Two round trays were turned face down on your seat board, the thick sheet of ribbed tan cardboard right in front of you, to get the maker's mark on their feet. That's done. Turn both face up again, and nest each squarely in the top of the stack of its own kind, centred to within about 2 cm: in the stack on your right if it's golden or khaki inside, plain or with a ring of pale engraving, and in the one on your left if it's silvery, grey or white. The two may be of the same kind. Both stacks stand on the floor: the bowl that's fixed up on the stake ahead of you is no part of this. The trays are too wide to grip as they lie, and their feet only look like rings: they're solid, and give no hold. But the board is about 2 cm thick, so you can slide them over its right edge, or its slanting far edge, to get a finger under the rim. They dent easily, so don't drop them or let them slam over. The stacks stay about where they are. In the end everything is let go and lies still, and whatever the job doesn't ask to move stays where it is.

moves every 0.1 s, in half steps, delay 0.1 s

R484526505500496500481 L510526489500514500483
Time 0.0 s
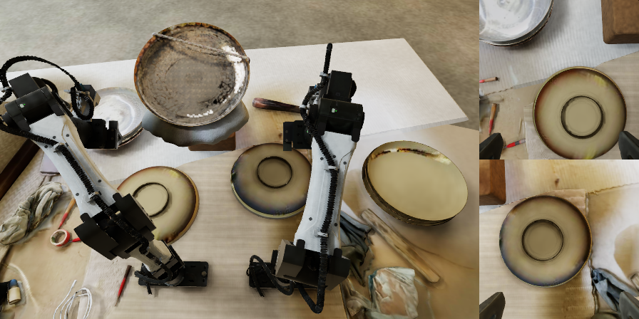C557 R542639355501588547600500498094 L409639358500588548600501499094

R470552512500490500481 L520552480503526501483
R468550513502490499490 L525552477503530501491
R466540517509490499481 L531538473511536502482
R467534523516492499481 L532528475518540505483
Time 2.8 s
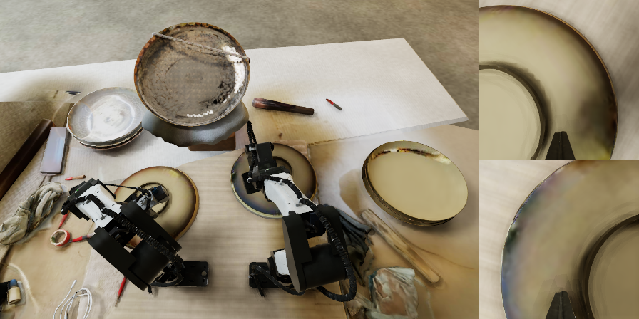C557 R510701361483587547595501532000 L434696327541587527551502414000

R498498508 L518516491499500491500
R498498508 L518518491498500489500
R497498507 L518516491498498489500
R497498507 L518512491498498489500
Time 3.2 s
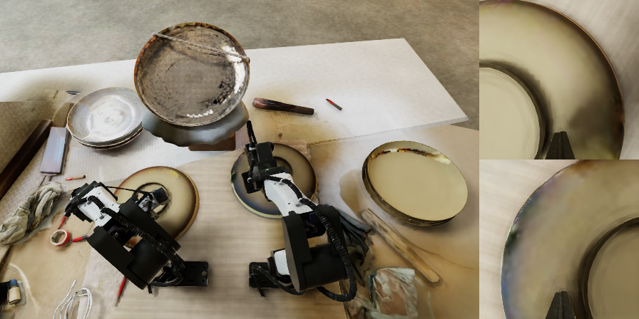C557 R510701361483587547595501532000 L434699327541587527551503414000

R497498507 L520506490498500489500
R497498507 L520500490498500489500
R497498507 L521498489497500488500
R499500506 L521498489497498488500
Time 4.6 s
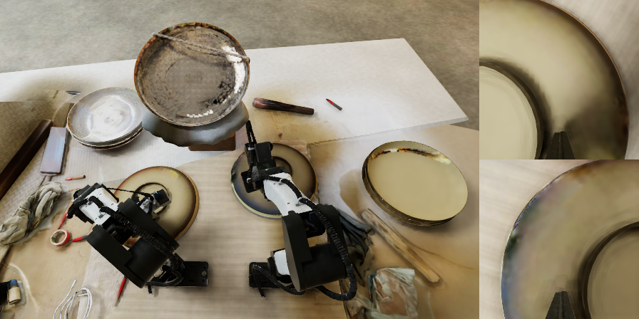C557 R509700362484586548595500531000 L434701326541587528551503414000

L520494490497498488500
L518494491498498489500
L520494490498500489500
L520494490498500489500
L520494490498500489500
L520494490498500489500
L520494490498500489500
R506502506 L515500498497498488500
R512504511 L510506505497498488500
R519504514 L504506514498500489500
R521500515 L495504522498500494500
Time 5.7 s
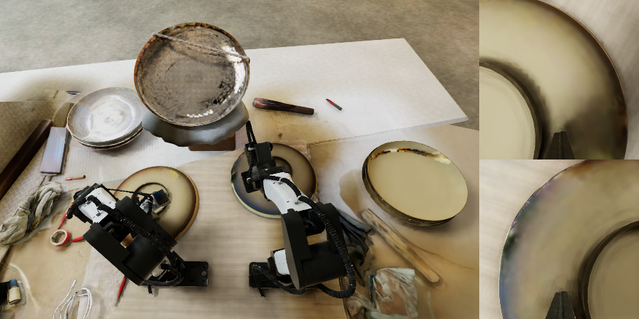C557 R510701362484586548595501530000 L435701327544586527551501414000

R527498516503500498500 L486504530502500499500
R531496516502500496500 L479504537505498504500
R541496519505504492500 L468502546511498510500
R548494524506506487500 L458502557517498515500
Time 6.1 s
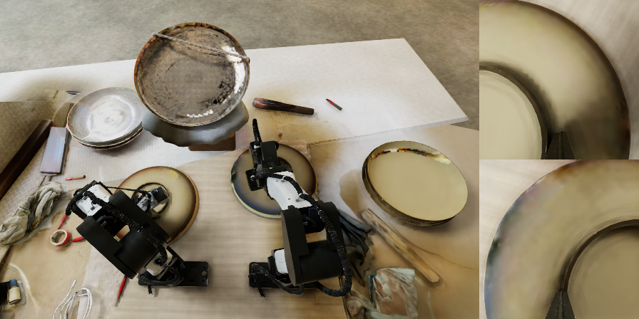C557 R513701364484586549596501529000 L434701329546584527551499414000

R567490531506510484500 L445500570521498518500
R587488540508512483500 L438496582525496520500
R600486545509514480500 L425494605526498522500
R606484547509516477500 L412494630529498524500
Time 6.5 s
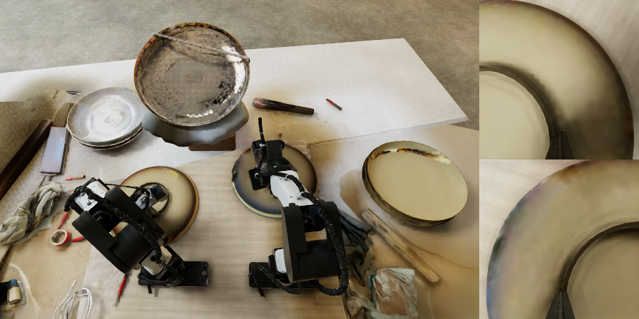C557 R515701365481585549595503531000 L434701330549584525551495414000

R601482543509514477500 L400492649532496527500
R594480540508510479500 L391492660535494530500
R578480533507510481500 L399492640539494532500
R562480527507508481500 L412492615538494530500
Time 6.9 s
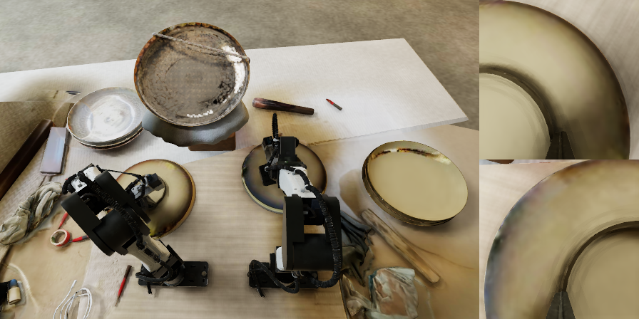C557 R525701369484585550596501529000 L429701340551583522550492414000

R517482508502504489500 L449494558529494524500
R483486492498500494500 L480494513518494517500
R467480485496498498500 L496488493510496512500
R454472477495496503500 L509480477505498508500
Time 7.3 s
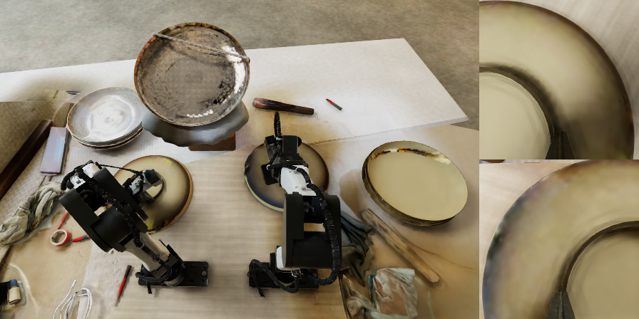C557 R524701369487585550596498529000 L427701342547584526551499414000

R462444477496496505500 L508452479
R475418483 L510430479
R521418496497506518519 L485436495491486487519
R557436504493512530519 L458448512488474474519
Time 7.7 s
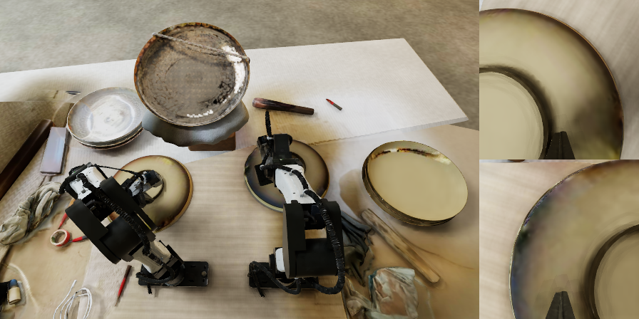C557 R520695368484586549595500531004 L427694340545585529552501415005

R583464497487516544533 L440468524485462462532
R579478490485512550519 L444480528482456452519
R563484488486504556529 L447478532484454449529
R557480490491500560519 L446474534484452449519
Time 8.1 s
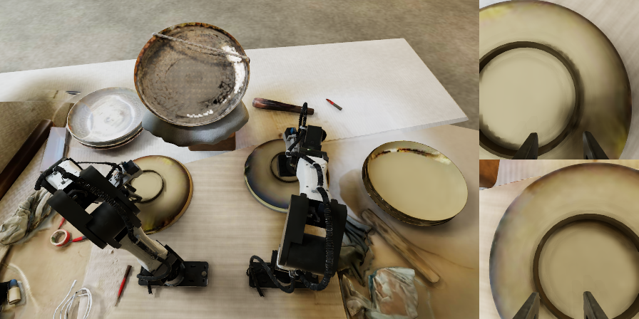C557 R539693368477585547597520512045 L415693345552579533566487426046

R556474491495502563529 L444474535486450448529
R555472489498502563519 L444476535484448446520
R551472487500504564529 L446482539486446445529
R552472486502506563519 L446490542486446445519
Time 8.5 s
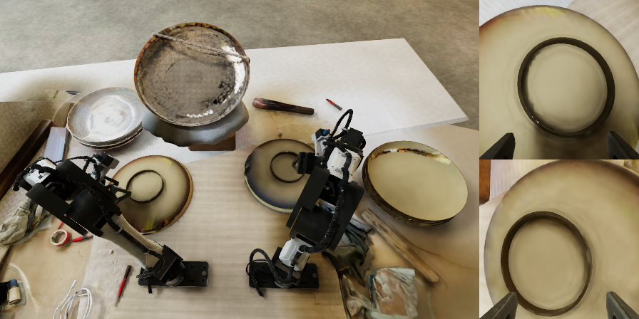C557 R555693369461579548590543501082 L403692350558569542577469444083

R551474484503508564512 L445498544486444445511
R553472483504510566500 L442500547487444446500
R553472483505514568500 L435498546486444445500
R553470483506516569500 L428496543488446444500
